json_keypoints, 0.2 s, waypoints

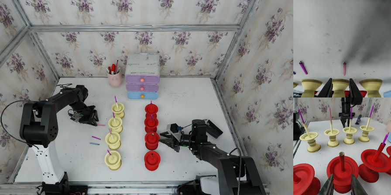R 225 -137 109, 25 93 -25, 96 -26 -2, 29. L 352 223 38, -7 -36 -93, 99 -11 -3, 27. Camera -139 -54 861, 63 -1 -77, -1 -100 1
{"right": {"points": [194.7, -249.4, 139.3, 201.2, -130.8, 109.5, 248.3, -143.7, 108.7]}, "left": {"points": [359.6, 266.6, 149.2, 375.3, 220.8, 36.9, 328.3, 226.0, 38.2]}}

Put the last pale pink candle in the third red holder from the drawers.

{"right": {"points": [195.6, -249.7, 139.9, 201.0, -131.0, 109.8, 248.9, -143.7, 109.1]}, "left": {"points": [360.8, 263.1, 135.2, 378.1, 216.7, 23.3, 330.0, 222.4, 24.0]}}
